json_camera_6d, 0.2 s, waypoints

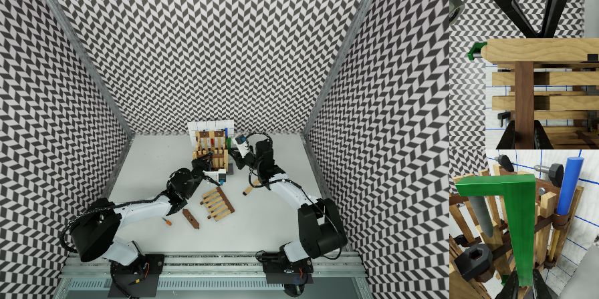R 29 8 830, -73 -32 61, 66 -58 48, 12. L -62 29 788, 45 -70 56, 1 63 78, 14. Camera 887, -1 -63 -77
{"right": {"position": [0.029, 0.008, 0.830], "rotation": [-0.202, -0.746, -0.634, 0.657, -0.584, 0.477], "gripper": 0.012}, "left": {"position": [-0.062, 0.029, 0.788], "rotation": [0.895, 0.343, -0.285, 0.005, 0.632, 0.775], "gripper": 0.014}}

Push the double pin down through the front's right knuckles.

{"right": {"position": [0.026, 0.016, 0.822], "rotation": [-0.192, -0.748, -0.635, 0.670, -0.573, 0.472], "gripper": 0.000}, "left": {"position": [-0.062, 0.029, 0.788], "rotation": [0.895, 0.343, -0.286, 0.005, 0.632, 0.775], "gripper": 0.000}}
